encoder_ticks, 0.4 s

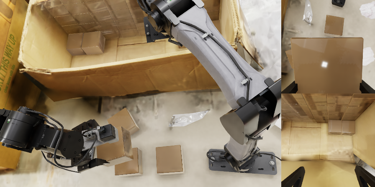R joints 39 94 110 -77 18 29, 322 -112 308, 54 6 -84, 9 -100 -1, 91. L joints -101 61 69 -72 -7 -25, -16 77 230, 6 -43 -90, -96 -27 6, 79. Camera -115 -204 853, 38 27 -88, 10 -96 -25
2488,3120,3301,1176,2249,2382,91,903,2747,2832,1223,1964,1764,79

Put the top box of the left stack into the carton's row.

2661,2926,3246,1004,2176,2244,92,1149,2771,3143,1003,1888,1722,64
